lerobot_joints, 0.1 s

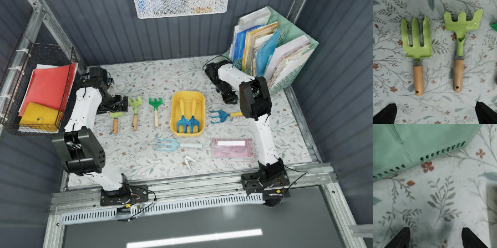R joints 18 138 113 -76 30 107, 423 -251 27, -1 -53 -85, -100 -6 5, 57. L joints 3 95 81 -63 0 3, 347 319 140, 23 0 -97, -1 -100 0, 90. Camera -163 38 922, 46 -3 -89, -10 -99 -2
{"right_j1.pos": 18.5, "right_j2.pos": 138.0, "right_j3.pos": 112.7, "right_j4.pos": -76.5, "right_j5.pos": 30.4, "right_j6.pos": 107.5, "right_grip.pos": 63, "left_j1.pos": 2.8, "left_j2.pos": 94.8, "left_j3.pos": 80.7, "left_j4.pos": -63.1, "left_j5.pos": -0.3, "left_j6.pos": 3.3, "left_grip.pos": 100}

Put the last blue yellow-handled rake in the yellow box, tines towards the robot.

{"right_j1.pos": 20.9, "right_j2.pos": 126.0, "right_j3.pos": 98.4, "right_j4.pos": -74.7, "right_j5.pos": 29.9, "right_j6.pos": 111.5, "right_grip.pos": 64, "left_j1.pos": 2.8, "left_j2.pos": 94.8, "left_j3.pos": 80.7, "left_j4.pos": -63.1, "left_j5.pos": -0.3, "left_j6.pos": 3.3, "left_grip.pos": 100}
